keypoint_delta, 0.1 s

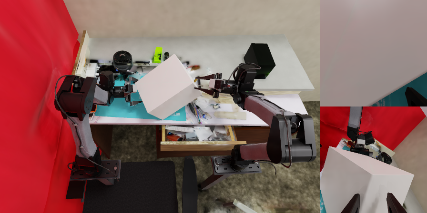R 165 639 486, -97 9 20, 12 -59 80, 38. L -76 778 537, 98 16 14, 6 42 -91, 92. Camera 861, 1 86 50, 100 -1 0

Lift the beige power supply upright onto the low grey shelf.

R501511490500496494497508492 L491480498503494509497503503
